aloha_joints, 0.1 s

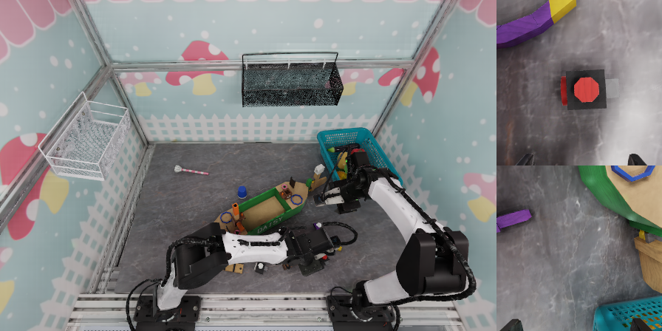R joints 3 86 68 -55 -8 -99, 320 -263 137, 27 16 -95, 93 20 30, 67. L joints -74 117 82 -26 -2 0, 139 -168 61, 16 -46 -87, -95 -30 -2, 57. Camera -118 47 886, 63 0 -78, 0 -100 0
[-1.295, 2.040, 1.433, -0.453, -0.029, -0.008, 0.61, 0.055, 1.507, 1.188, -0.959, -0.148, -1.721, 0.72]

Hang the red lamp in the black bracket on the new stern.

[-1.238, 1.895, 1.319, -0.488, 0.063, 0.156, 0.61, 0.055, 1.507, 1.188, -0.959, -0.148, -1.721, 0.72]
